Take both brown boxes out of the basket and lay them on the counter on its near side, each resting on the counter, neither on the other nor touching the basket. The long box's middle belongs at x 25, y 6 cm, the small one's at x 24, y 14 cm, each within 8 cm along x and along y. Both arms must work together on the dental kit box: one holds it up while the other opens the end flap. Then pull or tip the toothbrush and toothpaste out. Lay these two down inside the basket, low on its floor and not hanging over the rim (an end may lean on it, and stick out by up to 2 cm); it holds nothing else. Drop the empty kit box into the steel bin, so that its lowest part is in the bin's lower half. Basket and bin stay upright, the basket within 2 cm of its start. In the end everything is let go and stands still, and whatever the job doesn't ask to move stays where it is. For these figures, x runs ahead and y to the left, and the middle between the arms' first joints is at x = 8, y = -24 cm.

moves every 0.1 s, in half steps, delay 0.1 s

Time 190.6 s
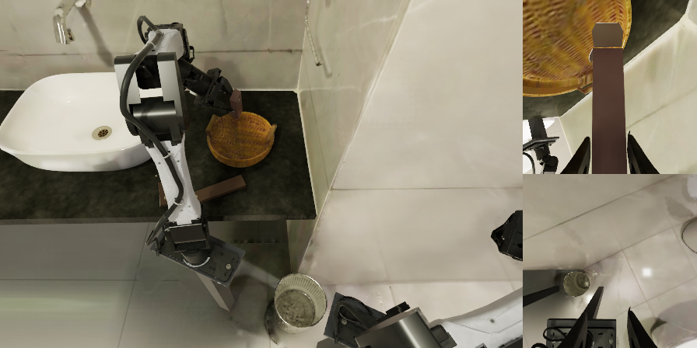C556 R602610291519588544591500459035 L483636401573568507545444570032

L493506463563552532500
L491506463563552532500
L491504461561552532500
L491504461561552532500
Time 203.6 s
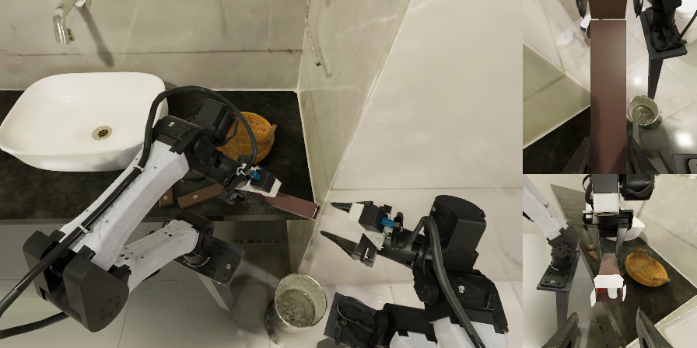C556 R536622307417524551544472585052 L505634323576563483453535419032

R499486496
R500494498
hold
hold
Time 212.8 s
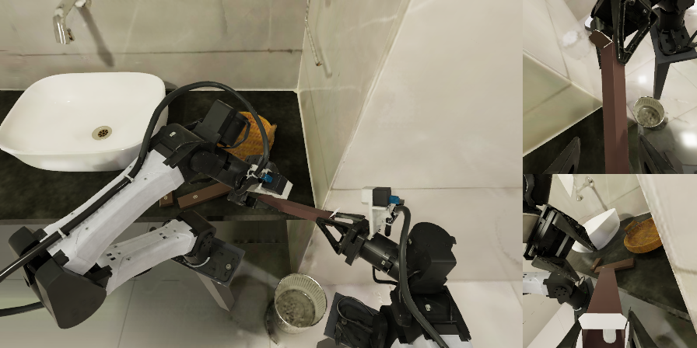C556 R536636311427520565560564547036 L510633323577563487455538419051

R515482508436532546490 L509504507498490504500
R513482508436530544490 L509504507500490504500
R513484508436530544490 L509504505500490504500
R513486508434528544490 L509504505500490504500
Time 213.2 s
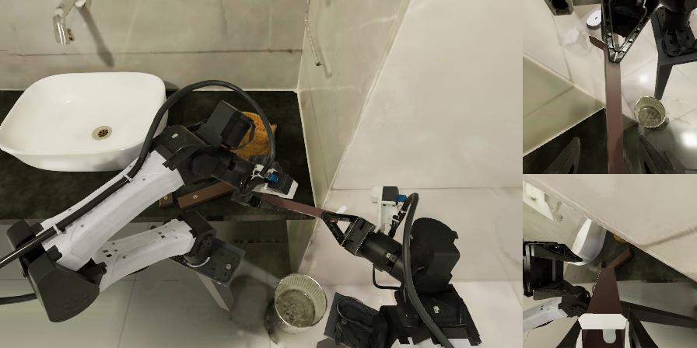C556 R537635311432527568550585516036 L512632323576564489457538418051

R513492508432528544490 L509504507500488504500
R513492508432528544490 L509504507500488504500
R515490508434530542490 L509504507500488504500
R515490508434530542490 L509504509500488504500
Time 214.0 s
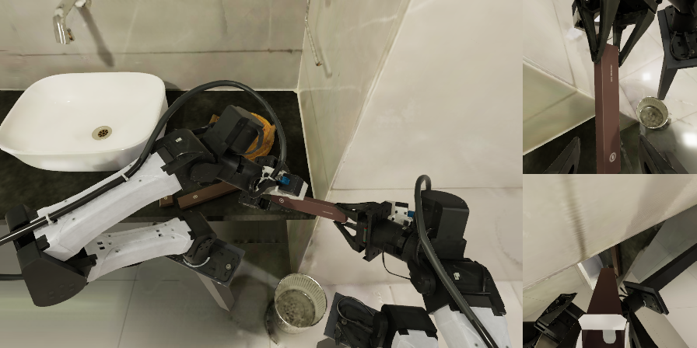C556 R542633312438550561505580440036 L516632322576565494460539417051

R504482502438522545490 L511506509500488504500
R504482502438522545490 L513504512500488504500
R500482502447518540490 L513504512501490504500
R498482504455514537490 L513506512499490506500
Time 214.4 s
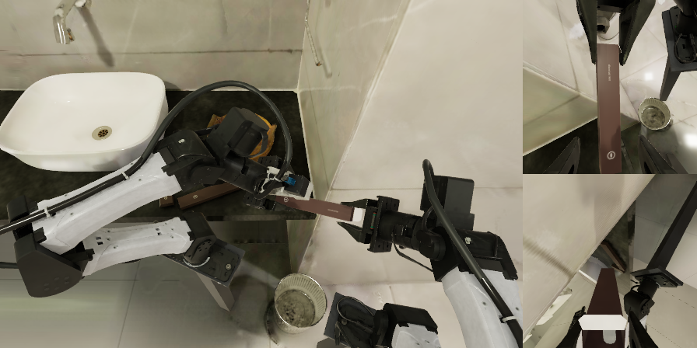C556 R544632314435558549478547415036 L518632322576565496462539416051

R496482501475508525490 L509504511500490504500
R494482501488502517490 L505500511500492502500
R492482499497498512490 L503498510502494500500
R492484499501496508490 L503496508
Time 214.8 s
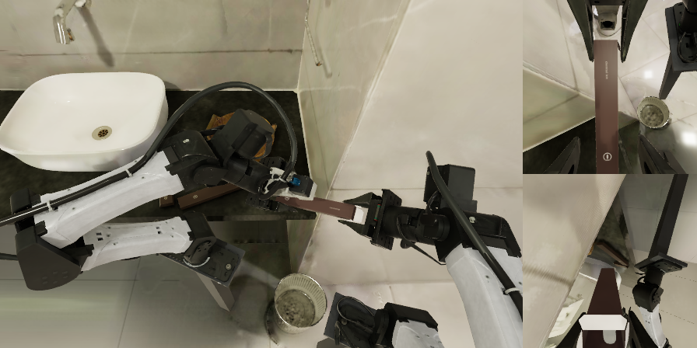C556 R545631314433559546470535411036 L518633323575566497463538415051

R492488499501496508490 L503496508
R492488499501496506490 L503496506
R494490499 L503498504
R496492500 L504498502
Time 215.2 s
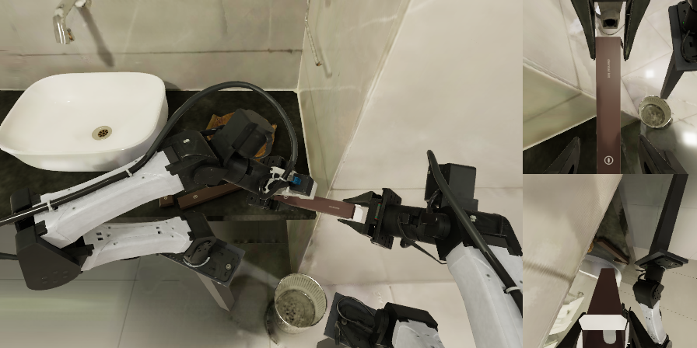C556 R544630314431557545470534411036 L519633323575567499464539415051

hold
hold
hold
hold
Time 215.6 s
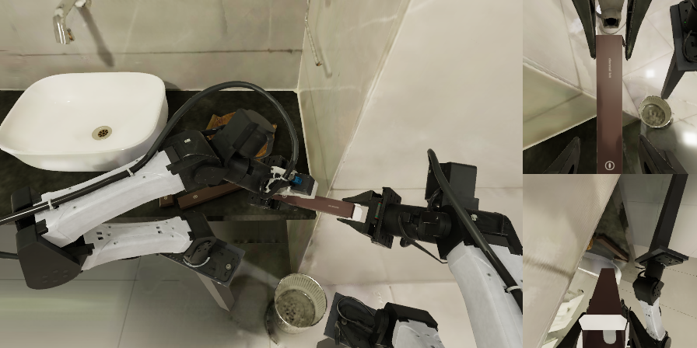C556 R544629314430556545470534411036 L519633324575567499464539415051

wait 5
R502504500494500487490
R504508499487500474490
R508514501478502451490
R514520502472504434490
R526526505467508421490
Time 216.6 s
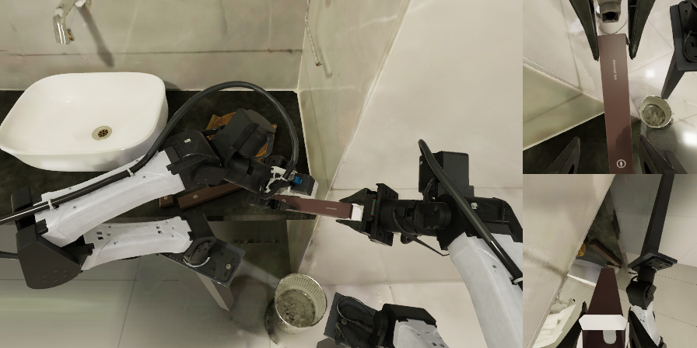C556 R542628313436568537478530407036 L519633324575567499464539415051

R535530506468512415490
R541528509475514422490
R543522511482516431490
R539512511494514451490
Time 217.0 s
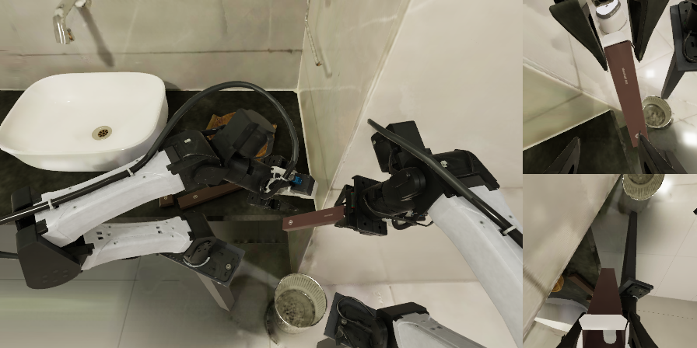C556 R540631313464592518491516402036 L519633324575567499464539415051

R531508512500512470490
R525506509502510482490
R518504504502508486490
R514504502501506490490
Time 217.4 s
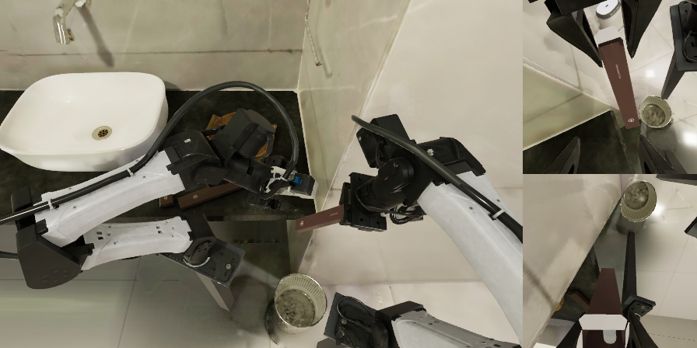C556 R543631314477596518489516402036 L519633324575567499464539415051

R512504501501504490490
R508504501501502492490
R504504500
R502502500
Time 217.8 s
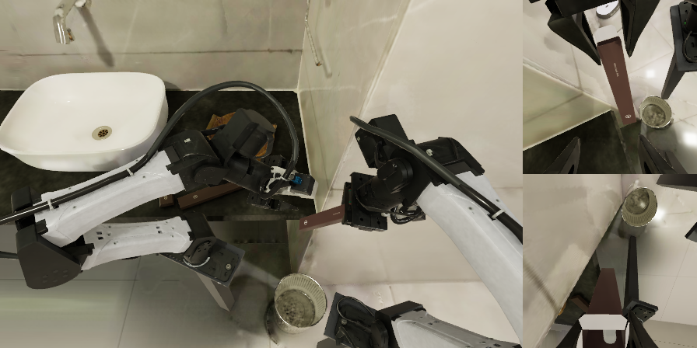C556 R544631315481596519488517402036 L519633324575566499464539415051

hold
hold
hold
hold
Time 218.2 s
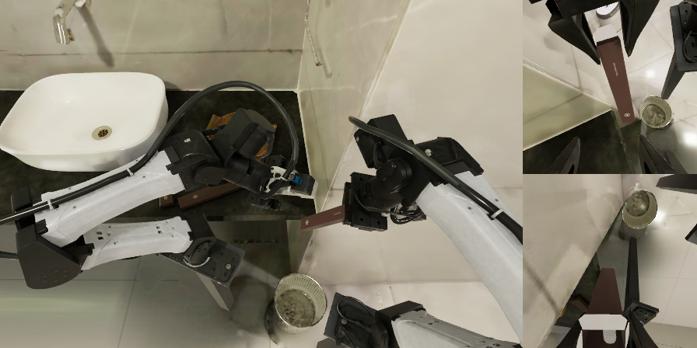C556 R544632315482596519488517402036 L519633324575566499464539415051

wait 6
R498498500506500513490
R496498501513500526490
R492496499522500547490
R487498492527496562490
R479496487527490572490
R469490486531484576490
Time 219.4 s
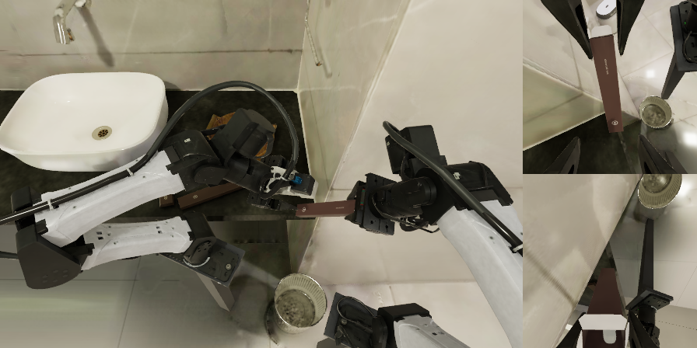C556 R547631316461585536475528407036 L519633324575566499464539415051

R461482487529482572490
R458474485530482566490
R456462482520484547490
R456454478512486530490
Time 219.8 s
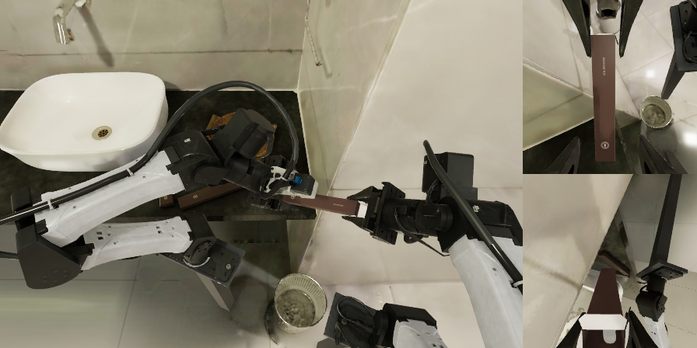C556 R545628315437563545469533411036 L519633324575566499464539415051

R460452481508490519490
R466450484504494513490
R477456491503496510490
R486470496503498508490
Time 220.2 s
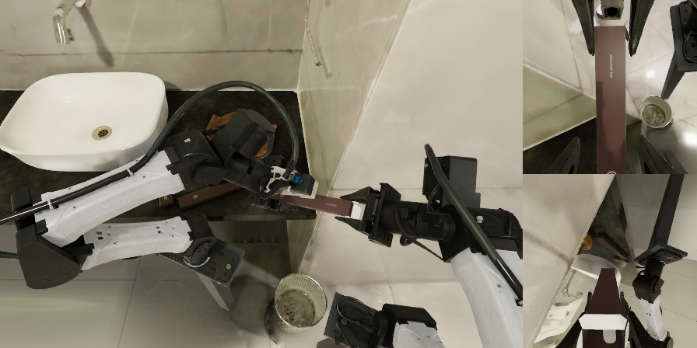C556 R541623313433559545470534411036 L519633324575566499464539415051

R492482497503498506490
R492486497503498506490
R492486497503498506490
R492486497503498506490
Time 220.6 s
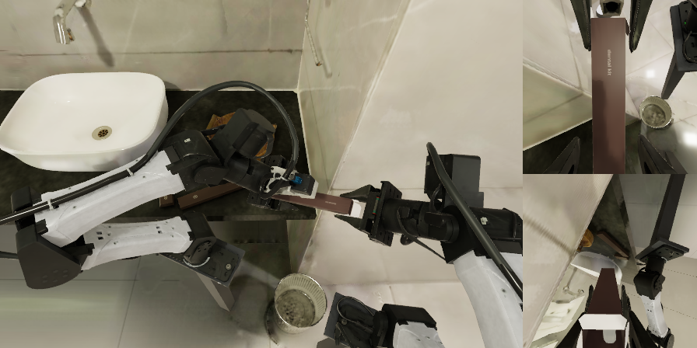C556 R541622313433559545469533411036 L519633324575566499464539415051

R492488497503498504490
R494490499
R496492501
R500494502
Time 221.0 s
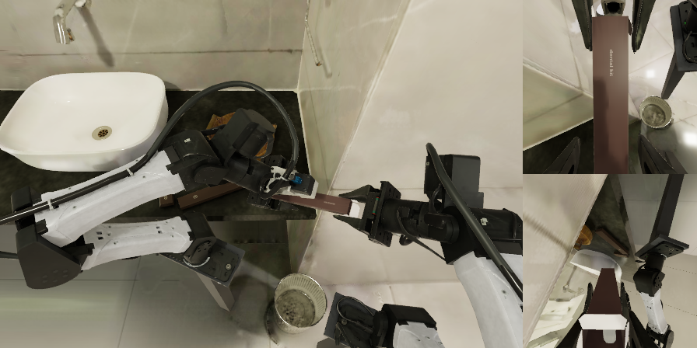C556 R540621312431557544469533411036 L519633324575566499464539415051

R500496502
hold
hold
hold
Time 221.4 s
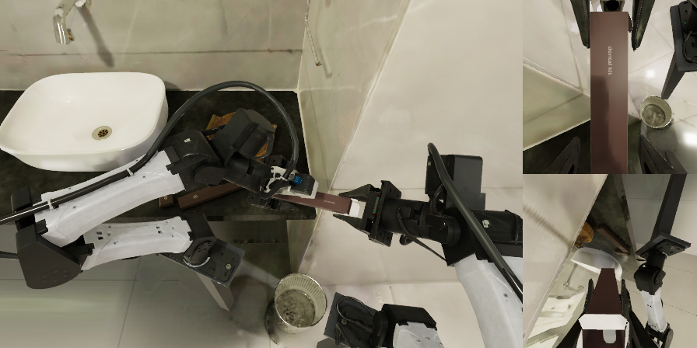C556 R540620312431556545469534411036 L519633324575566499464539415051

hold
L500500500500500500465
L500498500500500500465
L500500500500500500484
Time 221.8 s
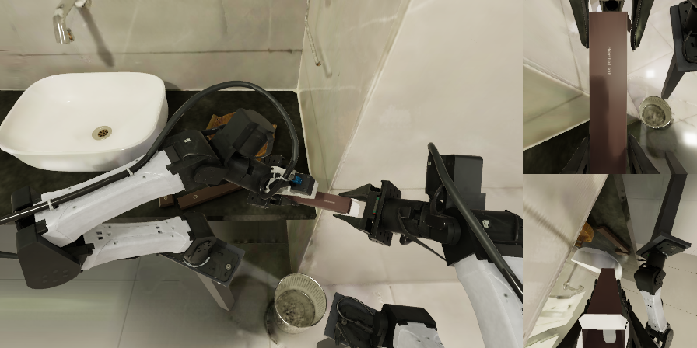C556 R540620312431556545469534411036 L519632324575566499464539415032

L500500500500500500485
L500500500500500500485
L500500500500500500485
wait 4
R502502500500500500515
R502502500500500500515
R502502500500500500510
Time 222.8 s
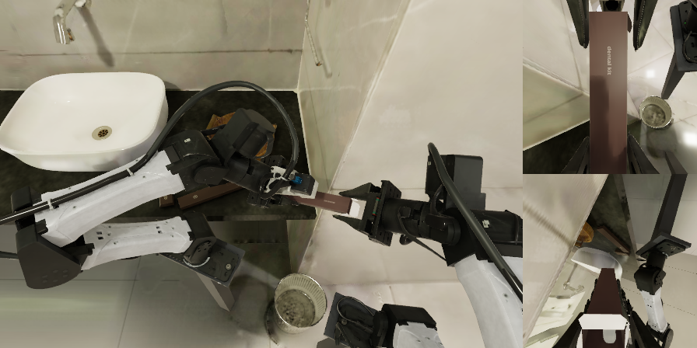C556 R540620312431556545469534411049 L519633324575567499464539415032

hold
hold
hold
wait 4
L483506508
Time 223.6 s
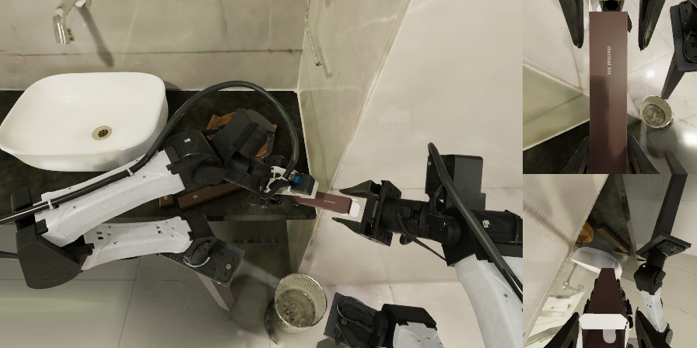C556 R540620312431556545470535411049 L519633324575567499464539415032

L468512516
L453520518
L450524516500506500490
L452528516502508500490
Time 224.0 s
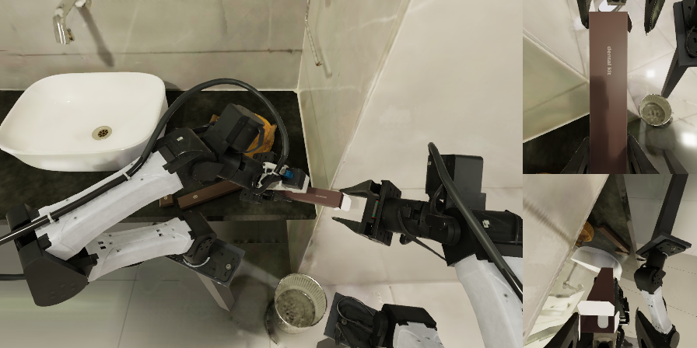C556 R540620312431556546470535411050 L513633327575566500467538414032

L456532515502508500490
R496500498511496489500 L471528503500514498490
R494498499525492481500 L483524494499518496490
R494496501545486465500 L493520489494520497490
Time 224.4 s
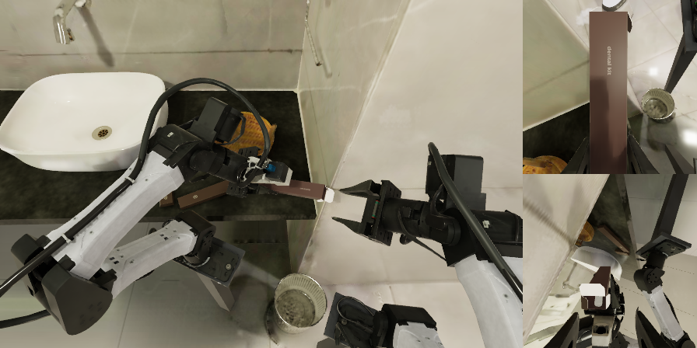C556 R539620312431555546471538412050 L507635331575567502468539414032

R496502501556484455500 L499514488492518497490
R500508502563484449500 L503508488492516497490
R505512505565486446500 L505500493493514495490
R511512505565486446500 L505494495495512495490
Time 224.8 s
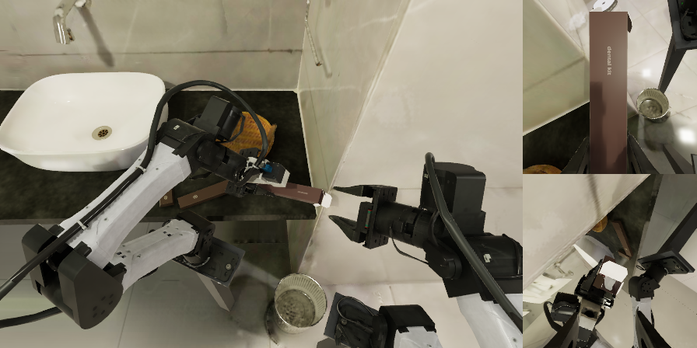C556 R536617311434551556491568427050 L507637331574567495462536415032

R515510508567486444500 L506490497495512493490
R515508508569484444500 L504490497495512493490
R513506506569482444500 L504490497495510493490
R511504505571482444500 L506490497495510493490
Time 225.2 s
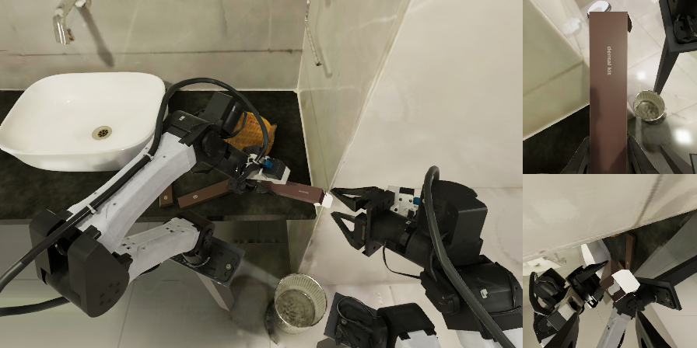C556 R537618310440542568519590462050 L508636332574566489458533416032

R510504503572480442500 L506490497495510493490
R508506503561482449500 L505492495495508495490
R506506503552486456500 L501494494497506496490
R505506505534492470500 L499494494499504496490
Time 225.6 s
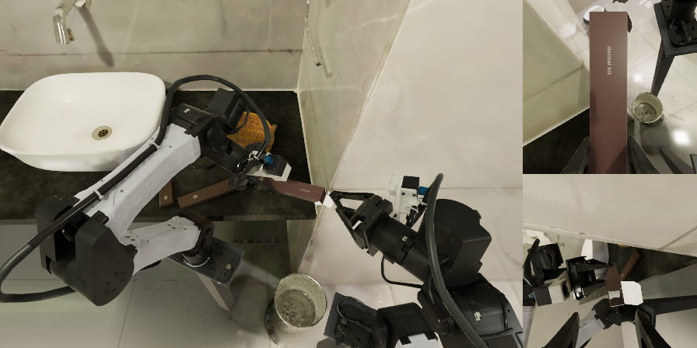C556 R537618310441532574541591493050 L509635332574565485455532416032

R504506502518496482500 L499496494
R504506502509500489500 L499496494
R505504505507502495500 L500498496
R505504505504502497500
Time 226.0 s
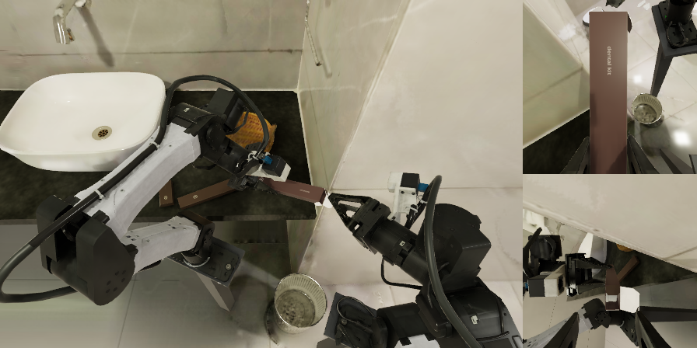C556 R538619310441530575549587503050 L509635331575564484455532417032

R504506502
R504504502
hold
hold
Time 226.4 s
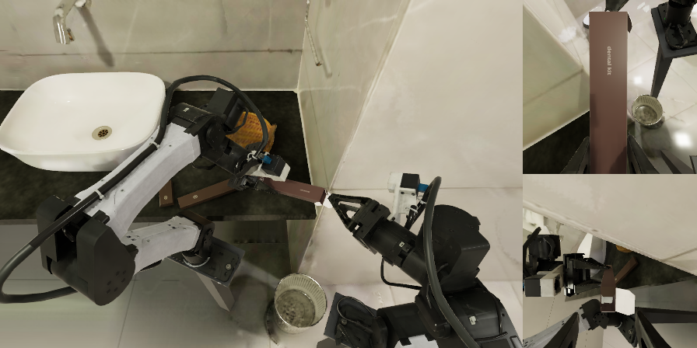C556 R538619311441530575550587505050 L509634331576564484455533417032

hold
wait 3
R502500500511496493500 L502500500498502500490
R504498500524490487500 L504498500496506500490
R504498497539482479500 L508494503496508498490
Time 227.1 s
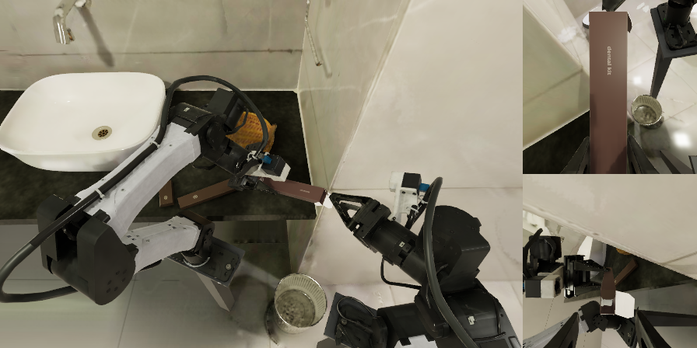C556 R539619311442528577551586507050 L509635331575564483454531417032

R499498492548472472500 L509488505500510496490
R492500487553464466500 L511484505500512496490
R486500484553458464500 L511486505500512496490
R482498482553454462500 L511486505501512494490
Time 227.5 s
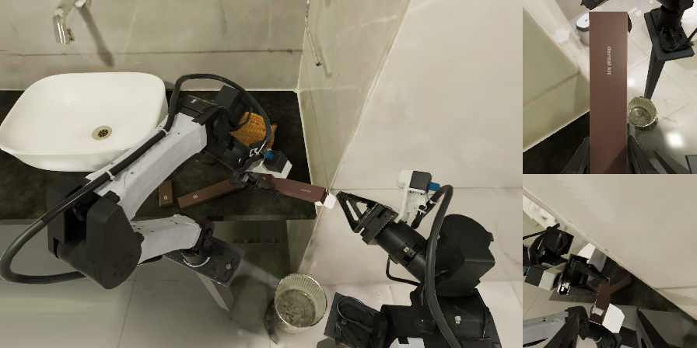C556 R543619314441514579563570535050 L510634332574563476450527418032

R480496481553452462500 L512488503500512496490
R480500485549450462500 L512484501501514494490
R479504487545450461500 L512486501501514494490
R479502491545450461500 L512486501501514494490
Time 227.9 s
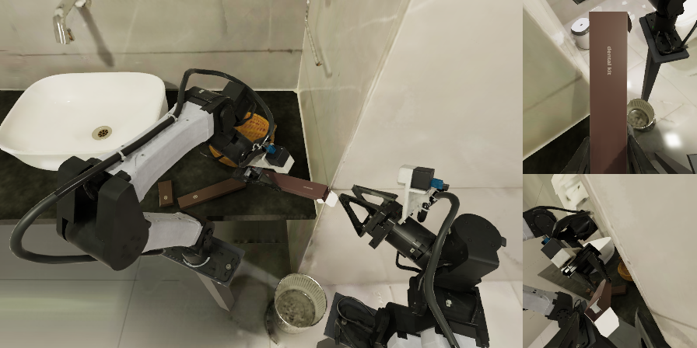C556 R544617315431506572567545560050 L511634333573562471446526420032

R481498492547450460500 L514486502501514494490
R482488496549452460500 L514486502503514494490
R484468498558452457500 L514488502500514496490
R486458498561456459500 L510490499502510496490
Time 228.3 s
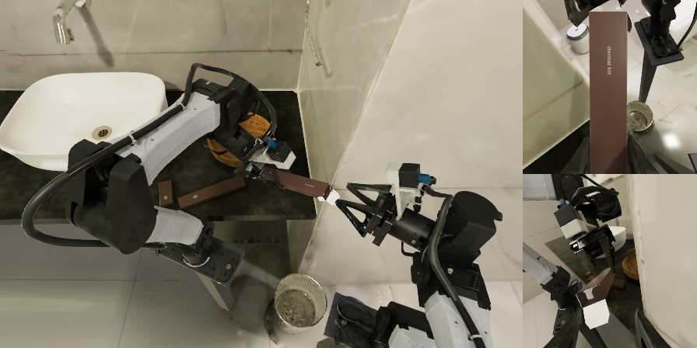C556 R544621317419511557558524578050 L512632334572561466443525422032

R488456501567460462500 L508492499502508496490
R492458501560470471500 L506492497502506496490
R494462501551480480500 L506494497502504496490
R494466497537486491500 L504494497
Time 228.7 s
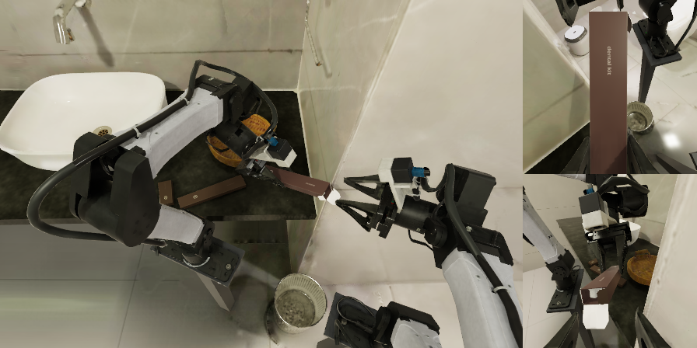C556 R544619319413515546546498589050 L513632334571560465441525423032

R495470495520490498500 L504496497
R495470495512490501500 L504496497
R492472497510492503500 L502496498
R494478497508494503500
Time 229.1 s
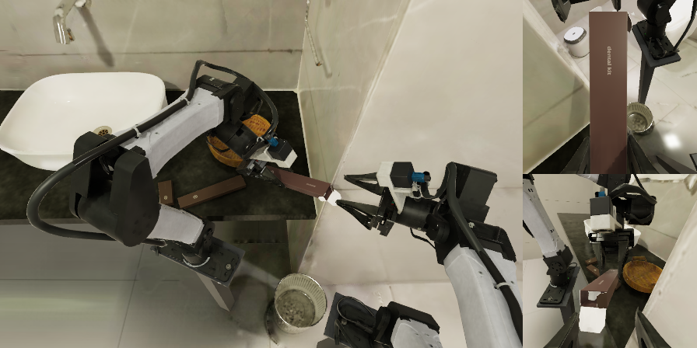C556 R543616319412513545543487589050 L513632333571560464440525424032

R497490496
R497498496491498505500
R498498498494498503500
R500496500
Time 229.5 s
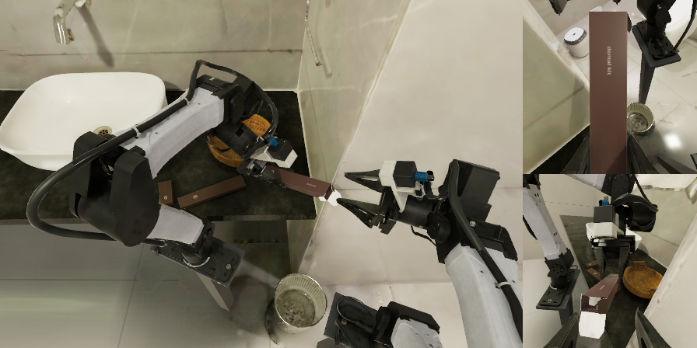C556 R543615319411512544542488590050 L514632333572560464440526424032

hold
hold
hold
hold
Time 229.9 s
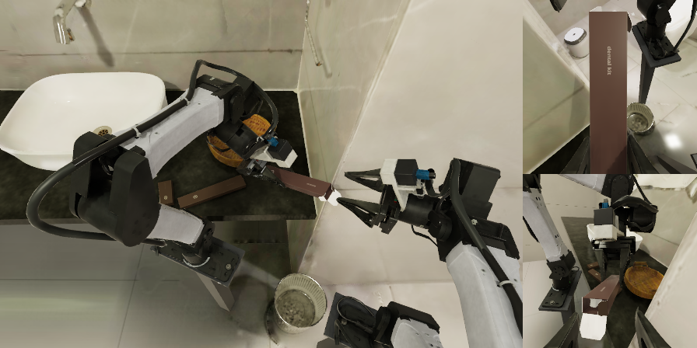C556 R543615319410512543542490590050 L514631333572560464440526424032

R495506509
R488512517
R482526518492502501500
R482548518475506505500
